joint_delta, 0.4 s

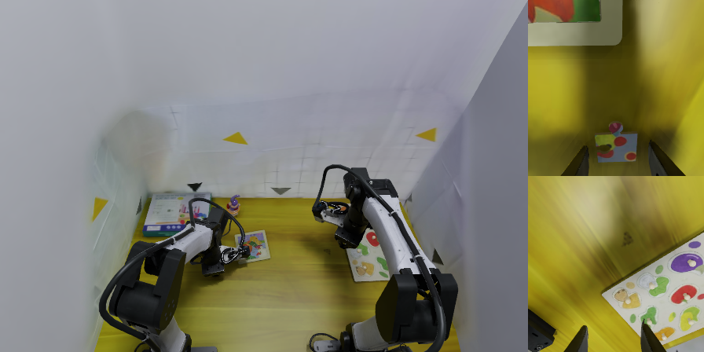R joints -2 88 77 -78 1 -57, 265 -240 164, 2 0 -100, 82 -57 2, 38. L joints -17 98 51 -44 1 64, 257 151 13, -1 0 -100, -99 -17 1, 44. Camera -77 23 903, 62 -4 -78, -5 -100 2

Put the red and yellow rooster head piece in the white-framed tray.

R500500500500500500499 L500500500501500501481
